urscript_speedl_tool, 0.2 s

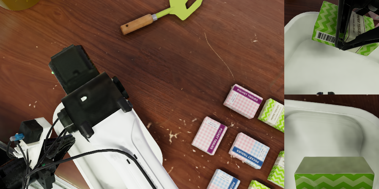R -76 661 99, -6 99 8, 77 0 64, 41. L -148 681 44, 70 45 55, 70 -32 -64, 4. Camera 760, 0 98 21, 100 0 0

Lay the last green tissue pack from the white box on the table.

speedl(in_tool([0.002, -0.002, 0.009, 0.00, -0.03, -0.01]), a=5) # right
rq_move(180) # right
speedl(in_tool([0.000, 0.000, 0.000, 0.03, 0.02, -0.01]), a=5) # left
rq_move(244) # left
